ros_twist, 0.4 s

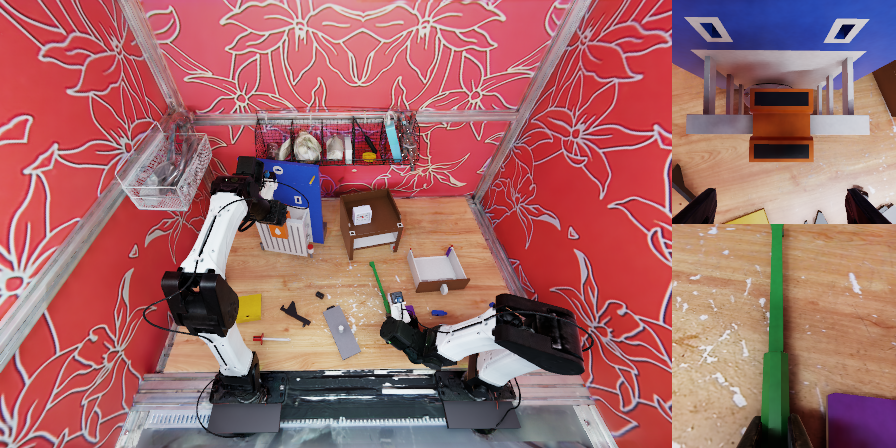R 199 -108 13, 77 16 -62, 21 -98 0, 17. L 407 262 258, 46 -10 -88, -20 -98 1, 78. Camera -153 63 862, 66 0 -75, -1 -100 -1

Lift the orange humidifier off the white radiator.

right_twist: {linear: {x: 0.004, y: -0.025, z: 0.039}, angular: {x: -0.13, y: 0.11, z: 0.02}}
right_gripper: {position: 0.000}
left_twist: {linear: {x: 0.000, y: 0.000, z: 0.000}, angular: {x: 0.00, y: 0.00, z: 0.00}}
left_gripper: {position: 0.079}
